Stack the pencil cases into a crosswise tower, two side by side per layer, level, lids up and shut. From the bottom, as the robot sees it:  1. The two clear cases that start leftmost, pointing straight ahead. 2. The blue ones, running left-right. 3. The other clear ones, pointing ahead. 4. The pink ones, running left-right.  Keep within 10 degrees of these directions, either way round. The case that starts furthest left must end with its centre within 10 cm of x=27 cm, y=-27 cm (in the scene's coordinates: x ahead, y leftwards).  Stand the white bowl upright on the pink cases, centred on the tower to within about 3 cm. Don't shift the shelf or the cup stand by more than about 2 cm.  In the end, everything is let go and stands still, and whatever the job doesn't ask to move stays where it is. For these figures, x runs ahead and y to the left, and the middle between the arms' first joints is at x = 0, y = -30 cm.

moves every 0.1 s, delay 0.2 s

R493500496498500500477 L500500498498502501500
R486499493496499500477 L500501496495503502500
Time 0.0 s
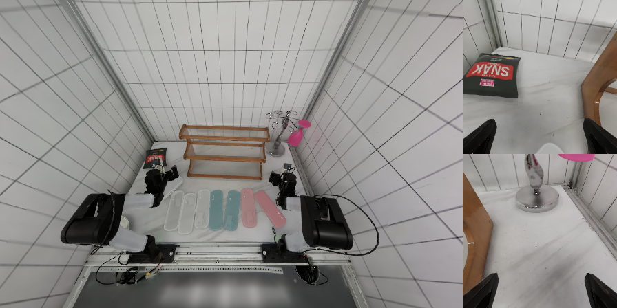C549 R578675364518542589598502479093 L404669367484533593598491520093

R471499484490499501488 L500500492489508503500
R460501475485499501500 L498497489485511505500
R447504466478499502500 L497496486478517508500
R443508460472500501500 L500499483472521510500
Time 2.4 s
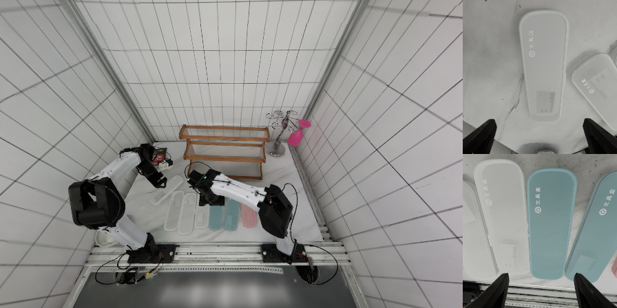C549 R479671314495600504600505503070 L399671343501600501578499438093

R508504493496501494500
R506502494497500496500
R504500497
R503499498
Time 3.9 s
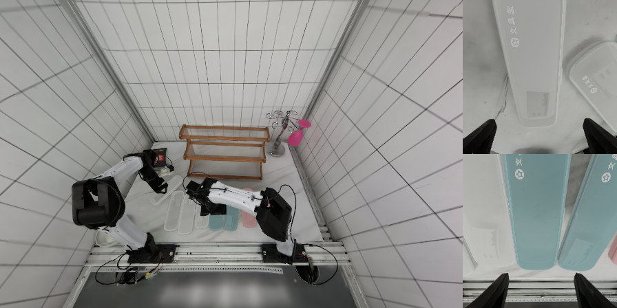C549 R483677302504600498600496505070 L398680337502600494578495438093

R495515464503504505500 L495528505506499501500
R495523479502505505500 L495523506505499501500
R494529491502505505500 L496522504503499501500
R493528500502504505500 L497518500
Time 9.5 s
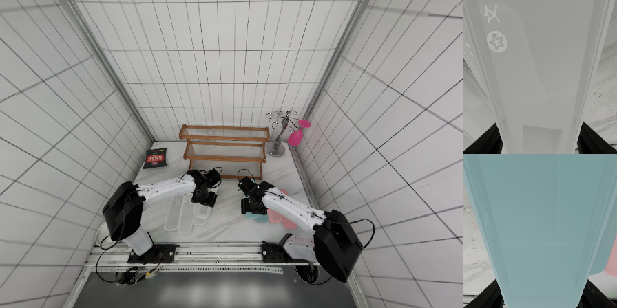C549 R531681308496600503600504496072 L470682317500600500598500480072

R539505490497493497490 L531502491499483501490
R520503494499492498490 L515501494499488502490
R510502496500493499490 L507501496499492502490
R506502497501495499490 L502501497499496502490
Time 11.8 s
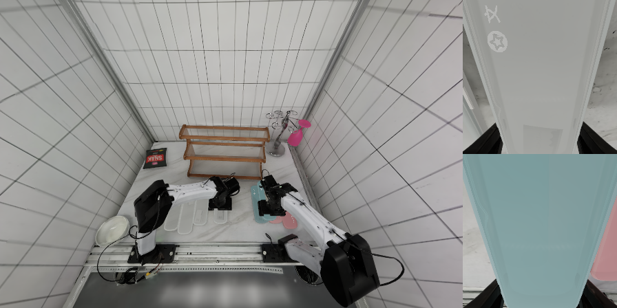C549 R549681305500600501600500500072 L487691314499600499600501502072

L497508502
L496507501
L495506501
L495506500
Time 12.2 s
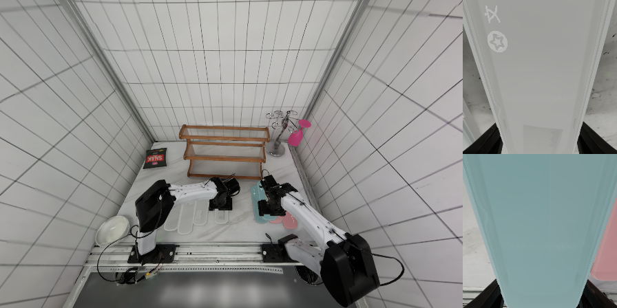C549 R549681305500600501600500500072 L488693314500600500600500502072

L495506500
L496503500500501500514
L496501500500501500511
L497492498499500500509
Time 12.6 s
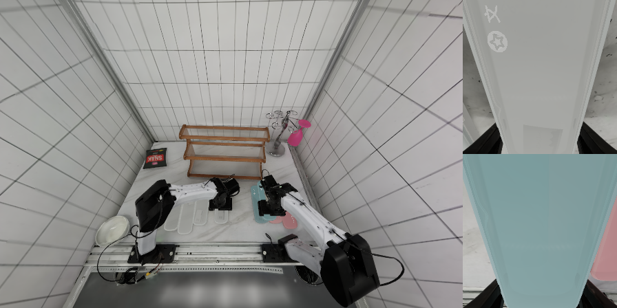C549 R549681305500600501600500500072 L487694315500600500600500501072

L500481499
L500462500
L499443501
L483436503502500497500
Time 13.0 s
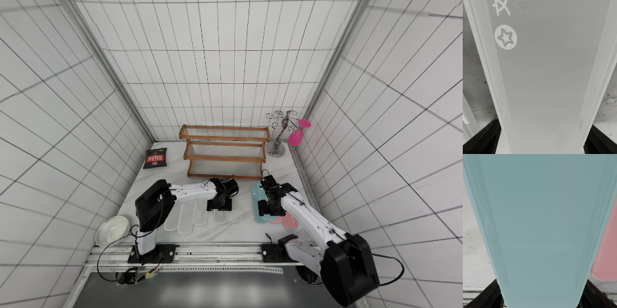C549 R549681305500600501600500500072 L485694314498600499600502501083

L464438503503500497500
L437457502
L421477501501500501500
L414491501501501502500
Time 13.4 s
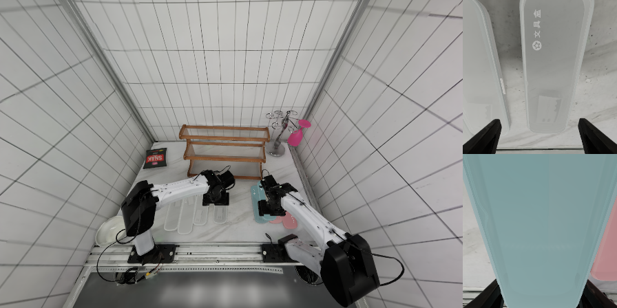C549 R549681305500600501600500500072 L480678317502600502600498502083

L417494503503502501500
L421493506505504500500
L424493510507505499500
L432494511507506499500
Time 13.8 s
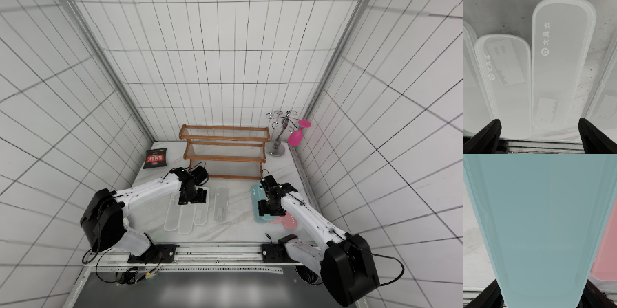C549 R549681305500600501600500500072 L450677317499600499600501508083

L438495510507507499500
L456495508506508499500
L469495507505508499500
L487494507505508499500
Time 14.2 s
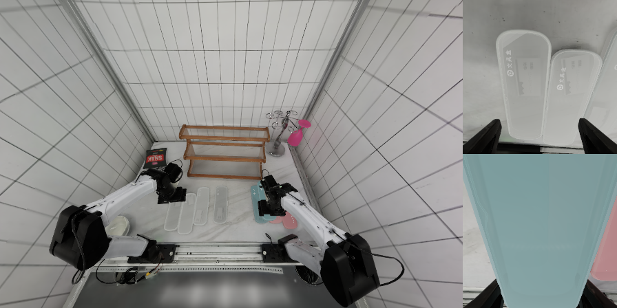C549 R549681305500600501600500500072 L426676319500600502599500511083

L497494505504507499500
L502494504504505499500
L503494504504502499500
L503494504504501499500
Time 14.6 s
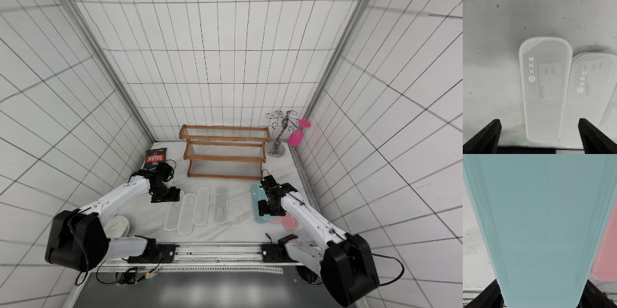C549 R549681305500600501600500500072 L420677319500600503600500505083

L502494504504501499500
L502495503504501499500
L502496502
L502499501
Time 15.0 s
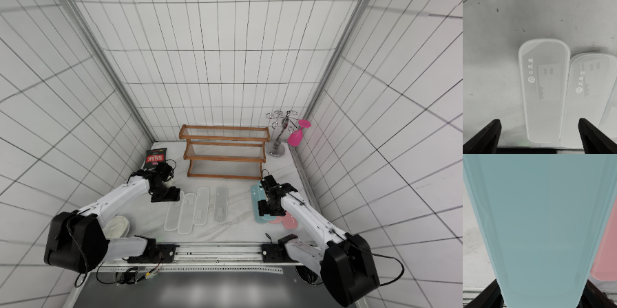C549 R549681305500600501600500500072 L420676320500600505600499504083

hold
hold
hold
L500502507
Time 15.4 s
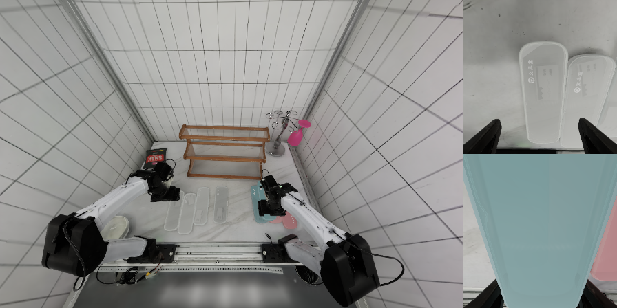C549 R549681305500600501600500500072 L420675320501600507600499504083

L500502515502500500500
L500505531505500500500
L500505547508500500500
L499505559511500500500
L498506564513500500500
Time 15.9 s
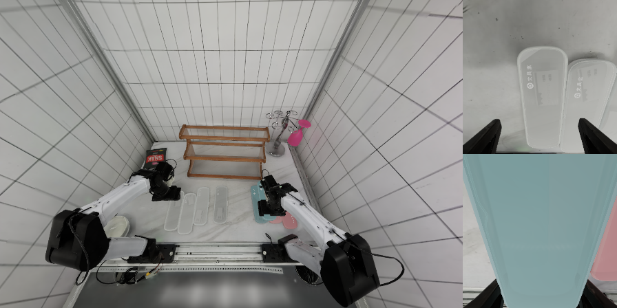C549 R549681305500600501600500500072 L420677323501600507600499503083

L498515551511500501500
L497524538509500501500
L497528525506500501500
L496531515504500501500
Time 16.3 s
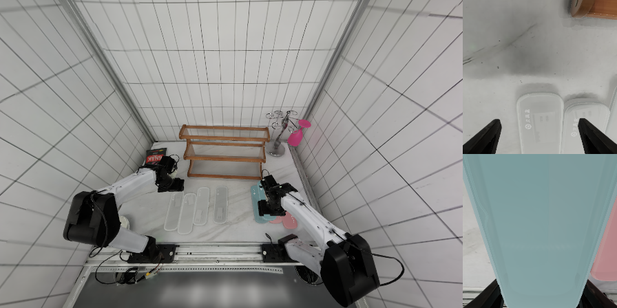C549 R549681305500600501600500500072 L421681338502599516600498503083

L497526510503500501500
L497521508503500501500
L497514509503499501500
L497512508
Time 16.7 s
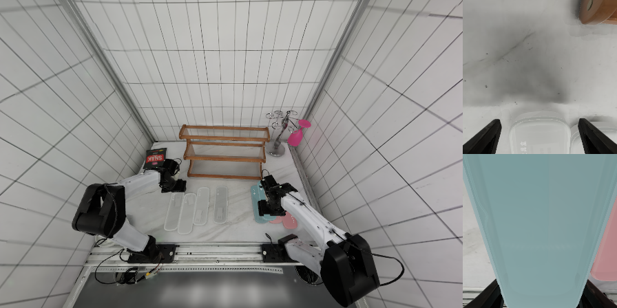C549 R549681305500600501600500500072 L421690341502598518600498503083

L496509506
L496507504
L496505499
L496504494
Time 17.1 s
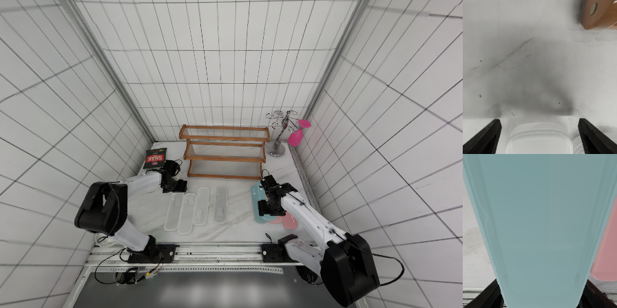C549 R549681305500600501600500500072 L421692342502598520600497503083

L497505488
L498502486
L499498487
L499498486
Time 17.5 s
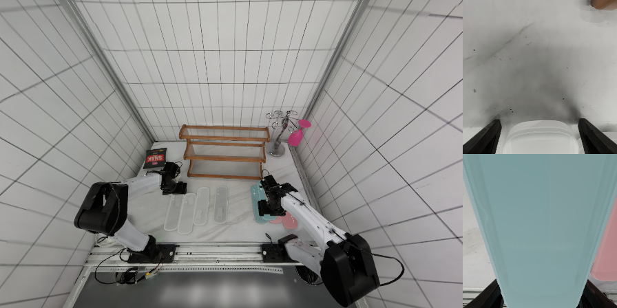C549 R549681305500600501600500500072 L421694339502598518600498503083

L501499485
L502501484
L503502483
L503502484
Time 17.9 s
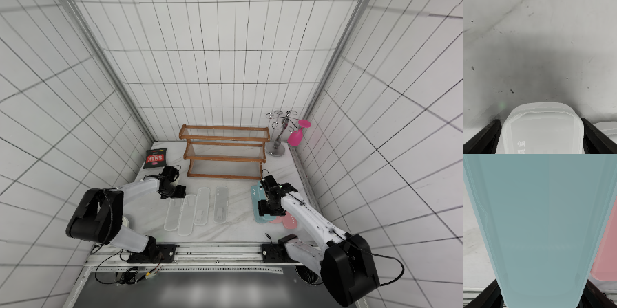C549 R549681305500600501600500500072 L420694334501598519600498503083

L502502488
L501502493
L500502497
L500502497
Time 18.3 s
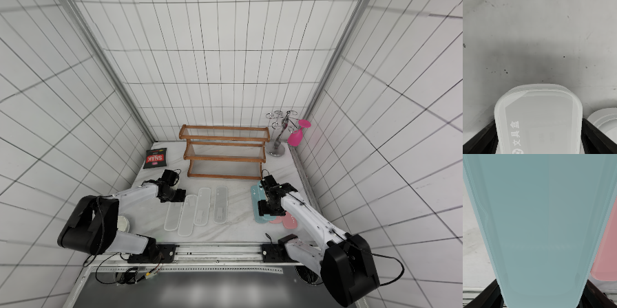C549 R549681305500600501600500500072 L421694329501598521600498502083

L500500497499499501460
L500497497499499501460
L500490497499499500460
L500483498499499500460
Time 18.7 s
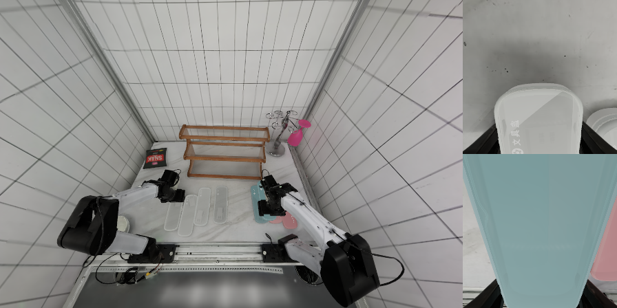C549 R549681305500600501600500500072 L421694329501598521600499503073

L501470501500499500460
L503460505
L520461507
L536468505
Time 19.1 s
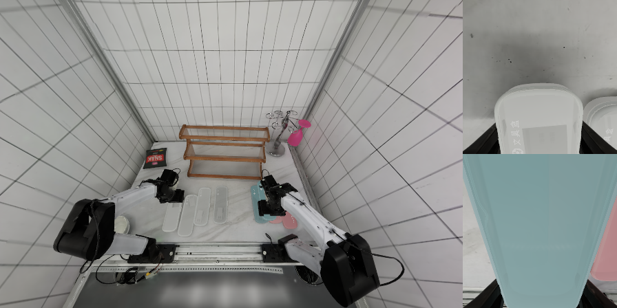C549 R549681305500600501600500500072 L421690328500598519600499503073

L555482503
L564491505498497501490
L569499508498495502490
L570500510499493502490
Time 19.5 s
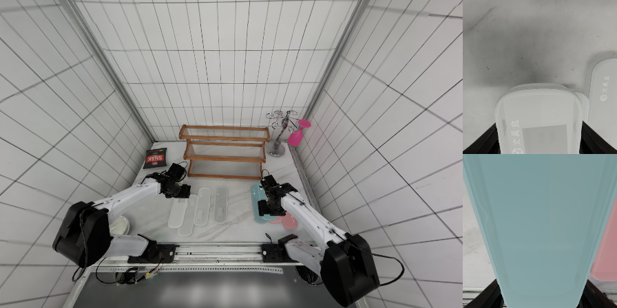C549 R549681305500600501600500500072 L436681330503598521600498498073

L570499513501492501490
L571498514501492501490
L571499514501493501490
L571500513501493502490
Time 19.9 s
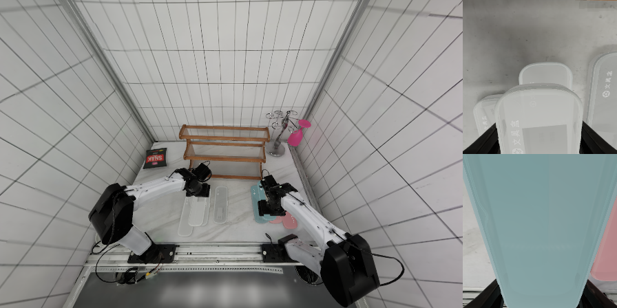C549 R549681305500600501600500500072 L461682332503598519600498496073

L569501511500494503490
L568502510500495503490
L559502508500495503490
L550503506500495504490
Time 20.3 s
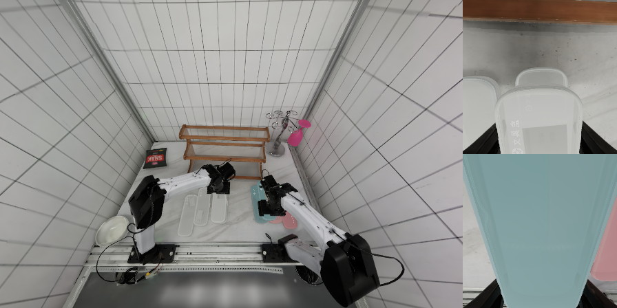C549 R549681305500600501600500500072 L488682336504598520600496497073

L532504503499496505490
L520504502499496506490
L503505500499497506490
L496504501499497506490
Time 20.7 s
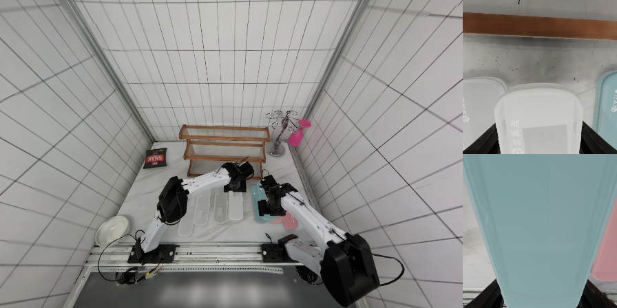C549 R549681305500600501600500500072 L508682339505598521600495498073

L493504500499498505490
L495504502500498504490
L497504503501498503490
L498504504501498503490
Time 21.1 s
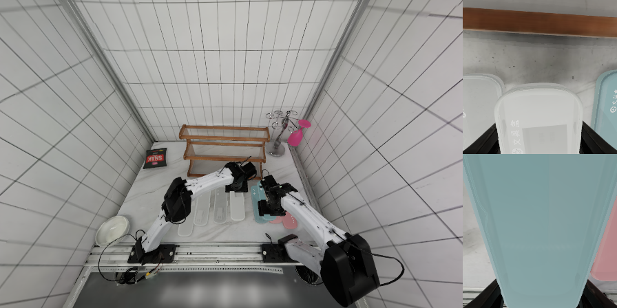C549 R549681305500600501600500500072 L509682338502598519600498500073

L498504503
L499502502
L498501501
hold
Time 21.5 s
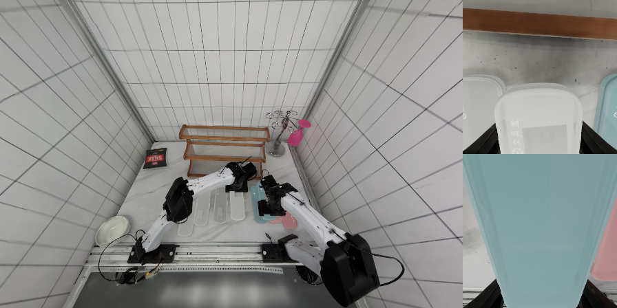C549 R549681305500600501600500500072 L508683339500598520600500501073

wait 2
L501508500500501499490
L501517500
L500525500
L500530500
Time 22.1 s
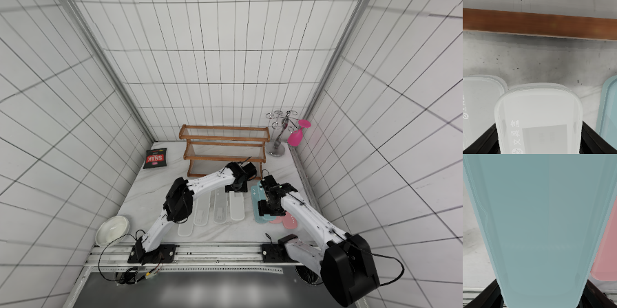C549 R549681305500600501600500500072 L508683339499598520600500502073

L502526501
L503523501
L503518501
L501515500
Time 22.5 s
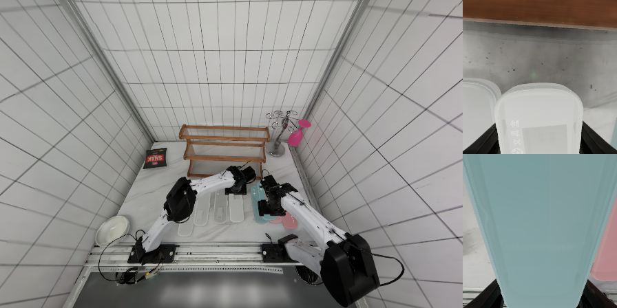C549 R549681305500600501600500500072 L507691338499598520600501502073

L500511500
L500509499
L500503500500502500514
L499499499499502500508
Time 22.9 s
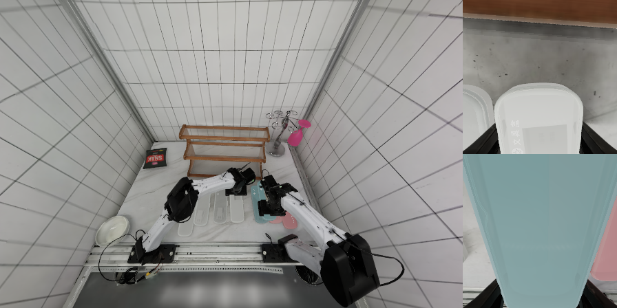C549 R549681305500600501600500500072 L508694339500598521600500502073

L499492499499502500507
L500484499
L498466499
L495451498
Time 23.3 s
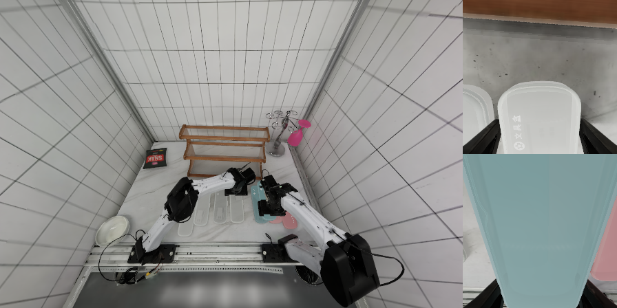C549 R549681305500600501600500500072 L508693339500598520600500502081

L477447493
L460446487499501500500
L436458482
L423471482499499499500
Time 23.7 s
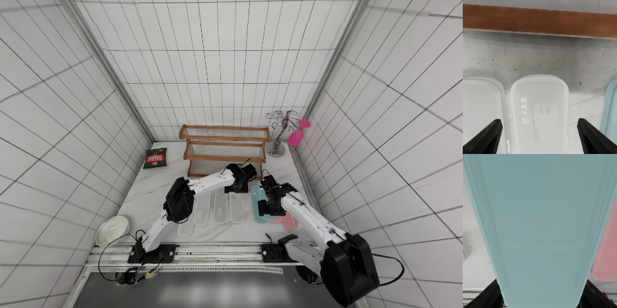C549 R549681305500600501600500500072 L506684338499598520600501501081

L418487482
L424494484500500496500
L436496486501501494500
L445495488502502493500
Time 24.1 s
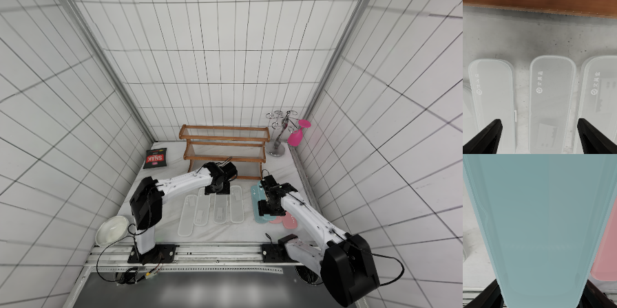C549 R549681305500600501600500500072 L479676331494598517600505505081

L462495492502503493500
L475496494502504494500
L491497497501504495500
L498498497501504496500
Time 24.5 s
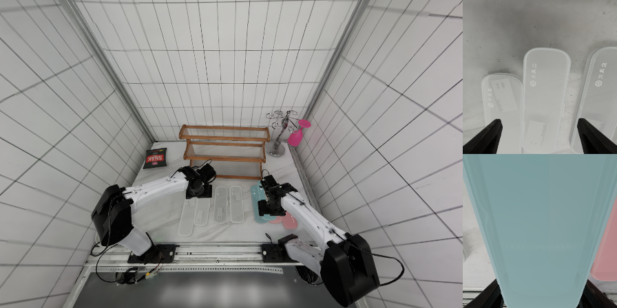C549 R549681305500600501600500500072 L459675327495598517600504508081

L502498498501504496500
L501498497501503496500
L501498497500503496500
L501497497500502496500
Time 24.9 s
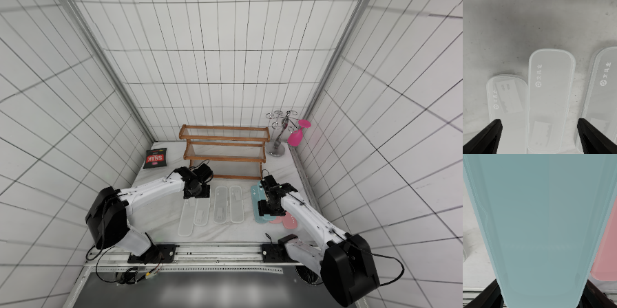C549 R549681305500600501600500500072 L457675327496598517600503506081

L501496498500502497500
L501498499
hold
hold
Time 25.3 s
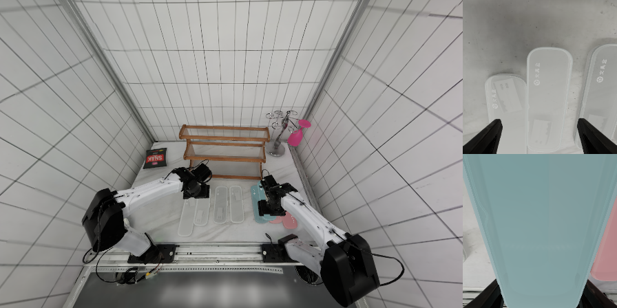C549 R549681305500600501600500500072 L458675326499598518600500504081

hold
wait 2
L500501508504500500500
L501502515507500500500
L504504532515502500500
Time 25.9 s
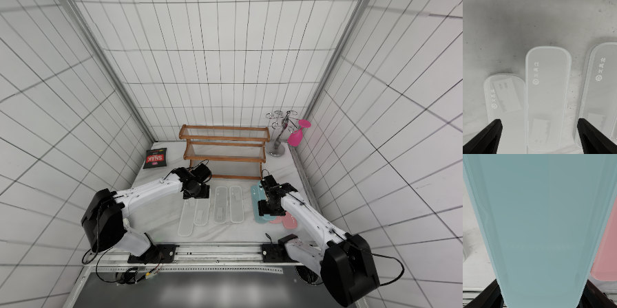C549 R549681305500600501600500500072 L458675326500598517600499504081

L506504547522503501500
L508507557527503502500
L509510561529504502500
L508521550523503502500
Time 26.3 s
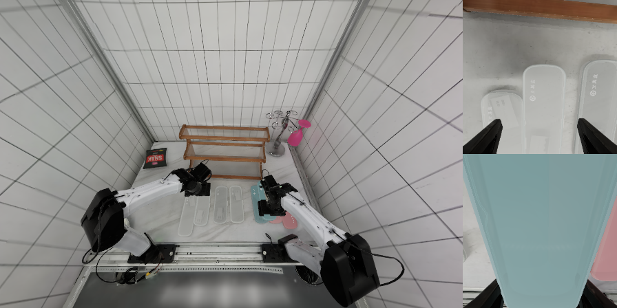C549 R549681305500600501600500500072 L459676333502595530600497501081

L506528539518502502500
L505529528512501501500
L505528520509500501500
L504522515507499500500
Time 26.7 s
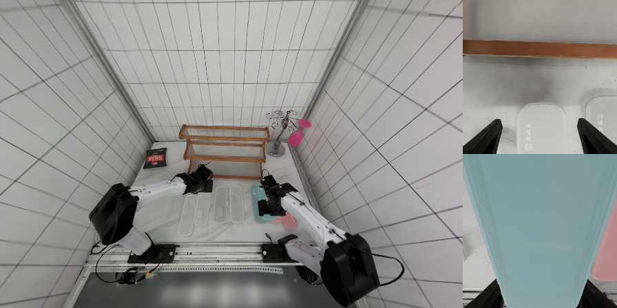C549 R549681305500600501600500500072 L460684344502589546600499497081

L504518512506499500500
L503513509505499500500
L502511508504499501500
L501508506503499501500
